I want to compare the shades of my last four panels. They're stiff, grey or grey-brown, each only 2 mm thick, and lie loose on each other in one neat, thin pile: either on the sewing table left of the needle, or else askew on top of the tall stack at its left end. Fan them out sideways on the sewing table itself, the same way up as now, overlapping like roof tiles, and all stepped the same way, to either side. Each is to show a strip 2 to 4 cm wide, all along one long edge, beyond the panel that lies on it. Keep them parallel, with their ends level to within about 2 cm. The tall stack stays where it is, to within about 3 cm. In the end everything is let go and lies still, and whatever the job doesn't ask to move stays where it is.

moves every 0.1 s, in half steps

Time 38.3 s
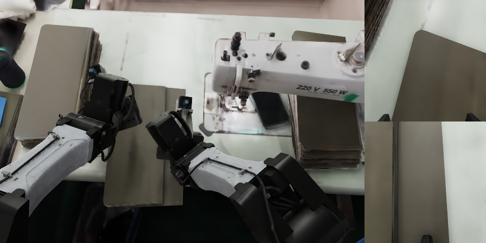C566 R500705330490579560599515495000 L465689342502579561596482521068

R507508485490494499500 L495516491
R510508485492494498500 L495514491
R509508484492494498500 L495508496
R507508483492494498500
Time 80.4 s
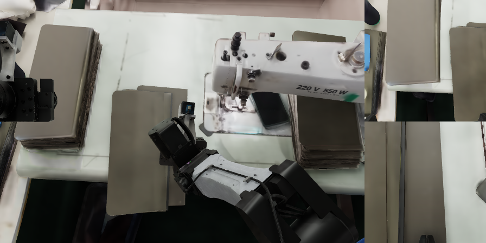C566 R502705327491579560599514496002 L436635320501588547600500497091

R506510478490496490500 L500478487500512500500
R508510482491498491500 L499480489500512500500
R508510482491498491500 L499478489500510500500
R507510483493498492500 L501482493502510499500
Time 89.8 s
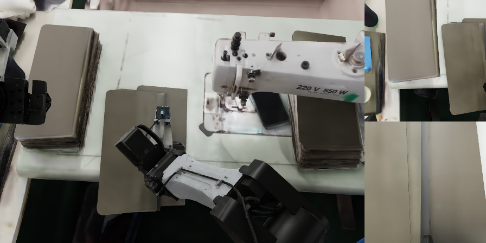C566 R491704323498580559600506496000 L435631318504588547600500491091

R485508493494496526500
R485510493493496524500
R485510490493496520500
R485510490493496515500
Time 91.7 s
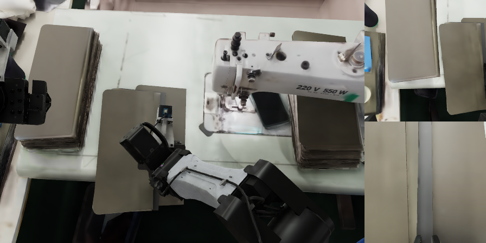C566 R490704324491581558599513497010 L435631318504588547600500491091

R493508492
R493508492
R492508493
R492508493
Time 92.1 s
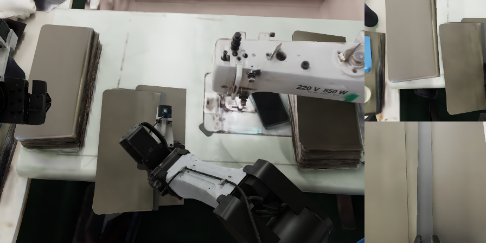C566 R490704324492581558599513496011 L435631318504588547600500491091

R493508492
R492508493
R492508493
R492508493
R492508493
R492508493
R492508493
R497504495
R501502497497498499500
R503496496
R505490497
R505478497
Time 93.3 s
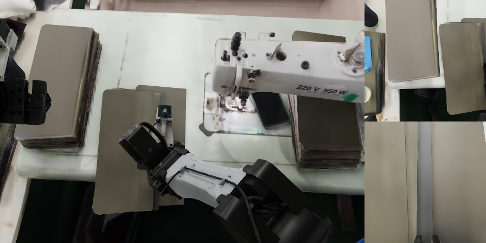C566 R490704324492581558599512496011 L435631318504588547600500491091

R503464496
R501452497
R497440499
R496438514505494504505
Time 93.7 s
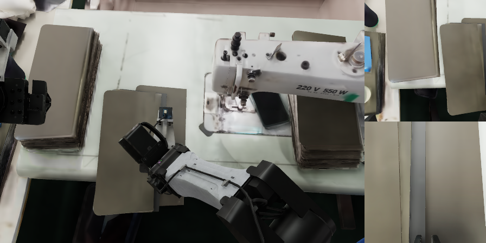C566 R492705320496586551600507497012 L435631318504588547600500491091

R491438525511488508505
R488436541514478508512
R489434551516470509510
R490432556518466508515
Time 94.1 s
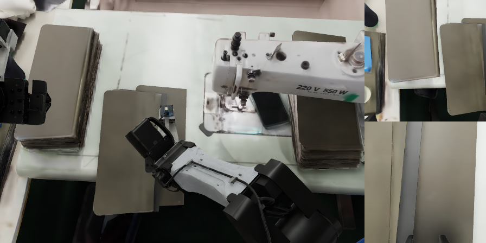C566 R495705321495588547600503506027 L435631318504588547600500491091

R487432560521462509510
R483436561524460510514
R480438563525458512509
R475438559526468513505
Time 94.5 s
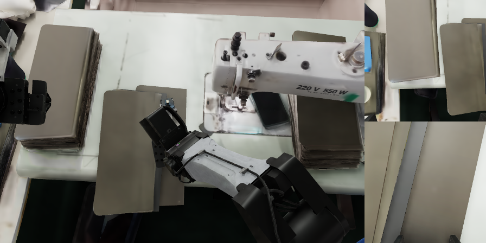C566 R498705324489590543598501522042 L435631318504588547600500491091

R473442556526472513510
R472444554526474513510
R473448556526476513505
R477452558526480513500
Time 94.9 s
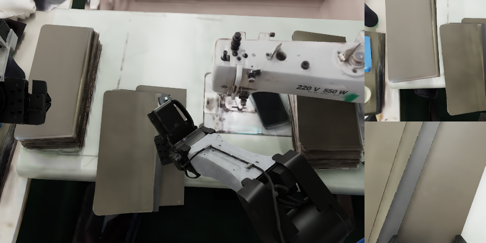C566 R498705326484590542594501533051 L435631318504588547600500491091

R475452555526486513500
R475456555525486512505
R477460554525484512505
R479460557525486512500
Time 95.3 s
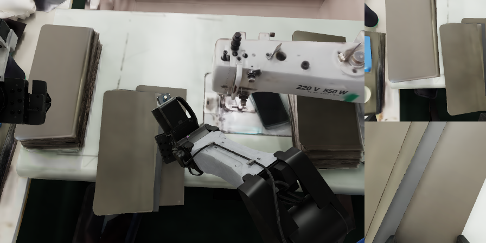C566 R498705328482589541592501539056 L435631318504588547600500491091

R478456555525490512500
R477456549523494513500
R475456546522496511500
R477456545522498511500
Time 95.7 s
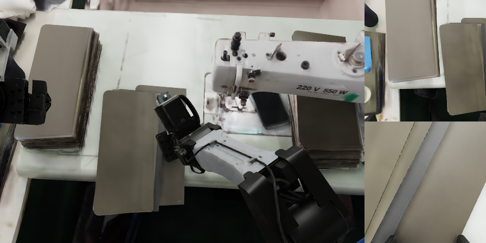C566 R498705329480589541591501542056 L435631318504588547600500491091

R477456545522498511500
R477456545522498511500
R477456542520498512500
R482462537517500511500
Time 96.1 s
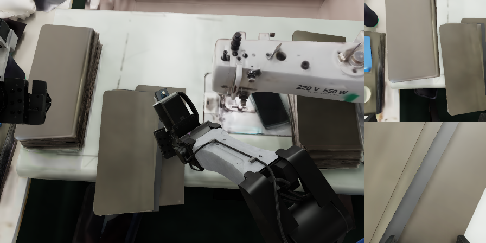C566 R497703332478587545590500543056 L435631318504588547600500491091

R488472527514500508500
R492480514508500507500
R495486507505500504500
R498490501
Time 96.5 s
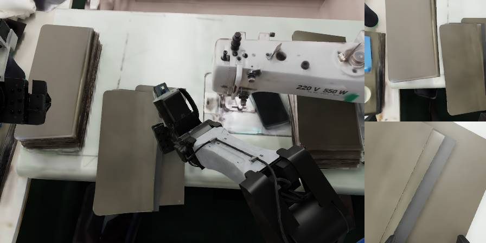C566 R495701334476584549590501543056 L435631318504588547600500491091

R500492500
R502494499
R502494499
R501494497
R501494497
R501496497
hold
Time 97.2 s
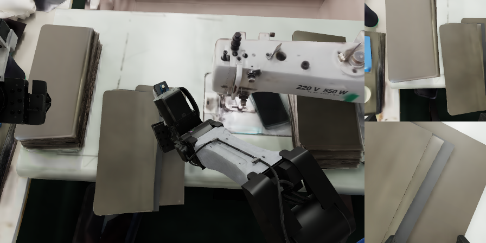C566 R495699335475583550590502543056 L435631318504588547600500491091

R501506497
R501506497
R501506497
R501506497
R501506497
R501506497
R503512496
R503520496
R503524496
R501526497
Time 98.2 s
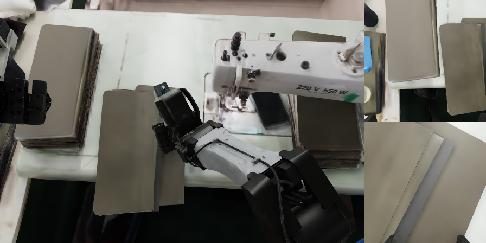C566 R495700334475583550590502543056 L435631318504588547600500491091

R501526497
R500530500
R501532497
R501534497
